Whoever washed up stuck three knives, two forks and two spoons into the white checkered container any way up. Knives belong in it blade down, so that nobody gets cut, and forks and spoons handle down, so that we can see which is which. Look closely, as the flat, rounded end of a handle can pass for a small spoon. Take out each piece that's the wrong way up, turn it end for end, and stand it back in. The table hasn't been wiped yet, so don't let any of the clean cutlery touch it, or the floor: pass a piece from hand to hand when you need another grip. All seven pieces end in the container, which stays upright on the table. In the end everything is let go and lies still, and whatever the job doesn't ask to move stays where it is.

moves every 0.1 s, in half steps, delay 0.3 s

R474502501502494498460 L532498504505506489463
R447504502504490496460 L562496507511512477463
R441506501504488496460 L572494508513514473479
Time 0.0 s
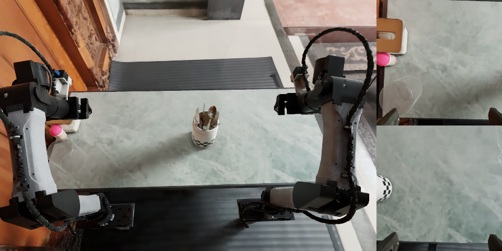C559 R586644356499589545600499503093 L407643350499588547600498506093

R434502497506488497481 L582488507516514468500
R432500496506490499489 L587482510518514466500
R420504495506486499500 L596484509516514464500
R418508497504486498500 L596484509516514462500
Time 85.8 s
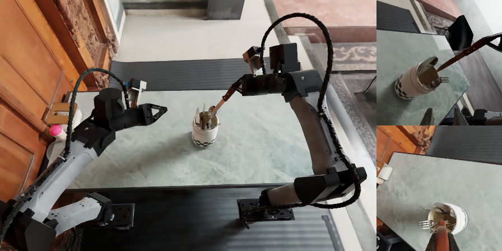C559 R539636371445567550583539540012 L481643353580534550557429458023

R462540496523454489490
R462546494523454489490
R462550494523454489490
R463556492521454488490
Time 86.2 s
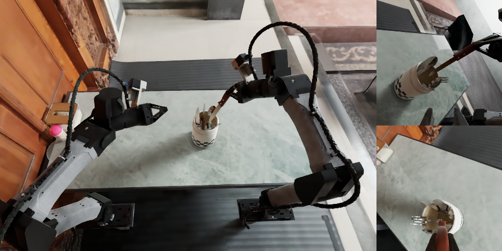C559 R535643371440567544576529558012 L481643353580534550557429458023

R463558492521456488490
R465562490521456490490
R467562488521458490490
R475542493519466496490
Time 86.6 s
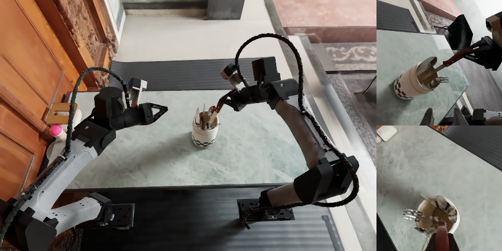C559 R530652369438569537565519574012 L482642353580534549556429458023

R479536494516470498490
R483532494514474500490
R483536492512474499490
R483532492508478501490
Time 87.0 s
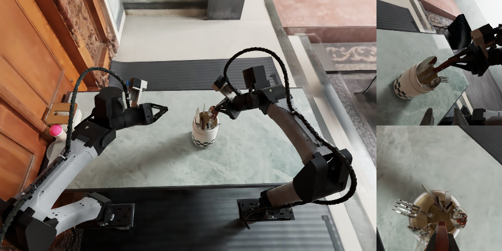C559 R527662368437572531553510584012 L482643353580534549556429458023

R489526495508482503490
R493520495506486505490
R494518495504488504490
R496516498504490504490
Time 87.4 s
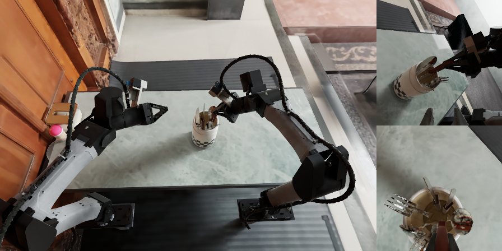C559 R526667367437572529546505589012 L482643353580534549556429458023

R500518500502490504490
R498516498501492506490
R498508496500496504490
R501500494498500504490
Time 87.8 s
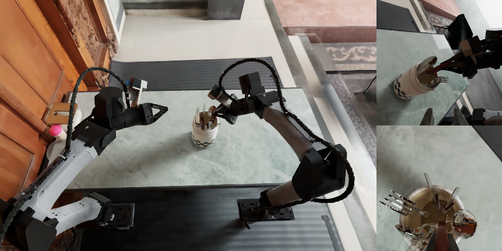C559 R526670367436572528542502591012 L482643353580534549556429458023

R500496496
R502496496
R502496496
R502496496
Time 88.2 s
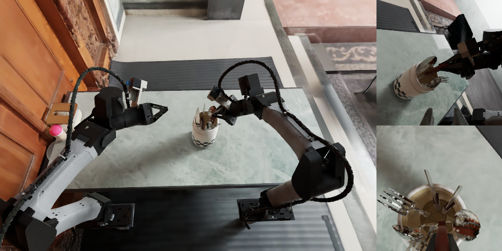C559 R526672367436572527541502591012 L482643353580534549556429458023

R500496496
R500494496
R500496496
R500496496
R500496496
R500496496
R500496496
R500496496
R500496496
R500496496
R500496496
R500498496
R500498496
hold
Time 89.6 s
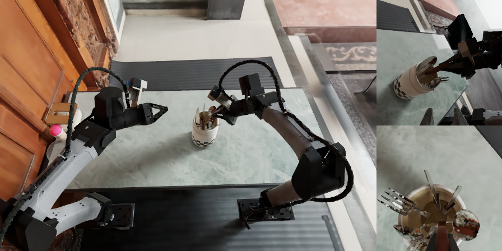C559 R526671367435571527541503591012 L482642353580534549556429458023

hold
hold
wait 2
R500500498500500498520
R500502498500500498520
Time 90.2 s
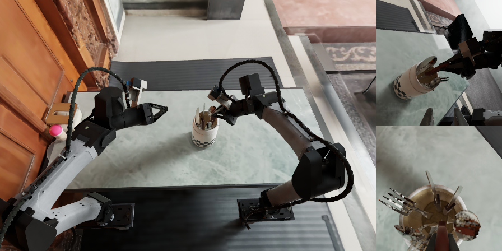C559 R526671367435571527541504591012 L482642353580534549556429458023

R500502500500500498517
hold
R500504500
R500504500
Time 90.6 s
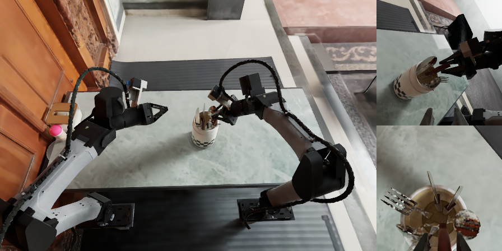C559 R526670367435571527541503591030 L482642353580534549556429458023

R500504500
R506476497500498500500
R511448491
R504424496501506494500
R496412504503516488500
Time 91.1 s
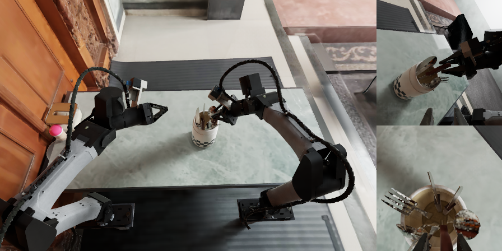C559 R526670366435571527541503591031 L482642353580534549556429458023

R468434513506520487500
R450466516504522486500
R445488524501524488500
R462498532501522490500
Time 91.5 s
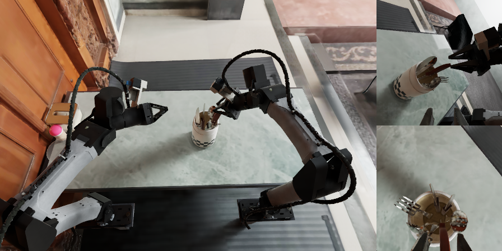C559 R526659367436571530544501590031 L482642353580534549556429458023

R468508537501520492493
R470512535503514494493
R464510530505510494500
R464506530506508497500
